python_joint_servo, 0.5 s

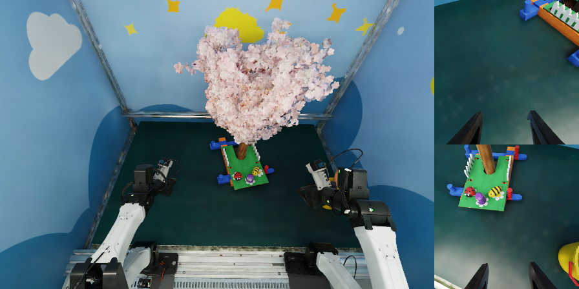R joints 1 43 55 -62 -18 -15, 206 -264 224, 63 27 -73, 34 -94 -5, 43. L joints 2 58 31 -17 17 14, 298 263 123, 72 -27 -64, -35 -94 0, 47. Camera -126 62 870, 64 0 -77, 1 -100 1
right.servo_j([0.017, 0.755, 0.962, -1.087, -0.311, -0.265])
right.gripper.move(0.043)
left.servo_j([0.030, 1.005, 0.550, -0.290, 0.291, 0.243])
left.gripper.move(0.047)

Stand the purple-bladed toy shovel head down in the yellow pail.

right.servo_j([0.431, 0.807, 0.851, -0.909, 0.007, -0.014])
right.gripper.move(0.044)
